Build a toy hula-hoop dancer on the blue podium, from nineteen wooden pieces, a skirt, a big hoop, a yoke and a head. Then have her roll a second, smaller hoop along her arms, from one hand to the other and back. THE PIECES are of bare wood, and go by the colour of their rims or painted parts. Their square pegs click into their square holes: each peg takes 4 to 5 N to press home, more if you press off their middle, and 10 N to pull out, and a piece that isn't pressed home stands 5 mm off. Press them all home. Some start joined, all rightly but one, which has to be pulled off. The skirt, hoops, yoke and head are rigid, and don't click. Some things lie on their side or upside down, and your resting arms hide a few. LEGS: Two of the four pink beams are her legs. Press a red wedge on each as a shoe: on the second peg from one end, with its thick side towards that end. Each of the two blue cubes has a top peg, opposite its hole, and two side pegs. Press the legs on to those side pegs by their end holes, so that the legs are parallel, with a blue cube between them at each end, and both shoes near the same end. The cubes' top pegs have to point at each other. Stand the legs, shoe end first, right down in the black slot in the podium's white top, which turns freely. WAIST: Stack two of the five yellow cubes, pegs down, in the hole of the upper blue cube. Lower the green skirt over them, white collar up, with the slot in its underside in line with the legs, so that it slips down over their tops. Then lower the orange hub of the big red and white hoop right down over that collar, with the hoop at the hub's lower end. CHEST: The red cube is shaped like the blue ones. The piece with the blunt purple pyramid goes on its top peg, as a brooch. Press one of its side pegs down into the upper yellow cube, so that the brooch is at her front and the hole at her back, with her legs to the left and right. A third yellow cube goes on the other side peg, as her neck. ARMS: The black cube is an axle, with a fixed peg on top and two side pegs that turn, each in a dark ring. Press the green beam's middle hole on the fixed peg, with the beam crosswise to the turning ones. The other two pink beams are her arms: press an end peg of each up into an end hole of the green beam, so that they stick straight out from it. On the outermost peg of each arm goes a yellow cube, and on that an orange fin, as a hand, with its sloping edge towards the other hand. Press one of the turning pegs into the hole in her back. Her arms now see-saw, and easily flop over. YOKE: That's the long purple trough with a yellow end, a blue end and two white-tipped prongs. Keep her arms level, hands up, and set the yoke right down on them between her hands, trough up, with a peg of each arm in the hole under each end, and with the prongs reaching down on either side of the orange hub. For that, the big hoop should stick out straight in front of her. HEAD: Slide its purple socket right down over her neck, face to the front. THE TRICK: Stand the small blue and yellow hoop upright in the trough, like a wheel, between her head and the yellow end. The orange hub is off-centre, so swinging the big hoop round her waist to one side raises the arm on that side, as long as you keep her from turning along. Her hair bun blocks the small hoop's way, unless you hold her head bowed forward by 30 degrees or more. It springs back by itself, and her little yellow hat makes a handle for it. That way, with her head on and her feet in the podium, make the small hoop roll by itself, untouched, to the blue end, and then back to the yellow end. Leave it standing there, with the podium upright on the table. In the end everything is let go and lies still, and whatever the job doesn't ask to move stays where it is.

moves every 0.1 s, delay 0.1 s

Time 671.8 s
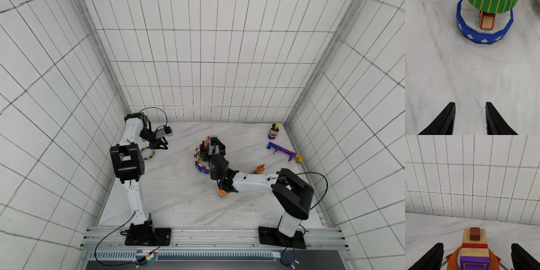C550 R508663378492501600600498508072 L444689386561579502513492401031

R499479497502499503500 L461523503495492521500
R500478497502499504500 L457524504496491523500
R499478497502499504500 L464520503496493519500
R499478498502499504500 L459523503496492520500
